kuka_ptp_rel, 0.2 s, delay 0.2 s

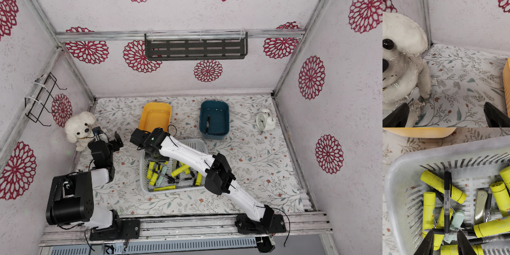R joints 61 141 142 -78 8 63, 284 130 114, 23 8 -97, -5 -99 -10, 29. L joints 7 87 26 45 -9 -4, 395 383 130, 91 27 -30, 29 -96 1, 92. Camera -113 1 951, 55 -3 -83, -4 -100 1

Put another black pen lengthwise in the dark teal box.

R: PTP_REL {A1 0.06, A2 -0.71, A3 -2.88, A4 3.73, A5 -0.14, A6 -0.34}
R: GRIP(30.2)
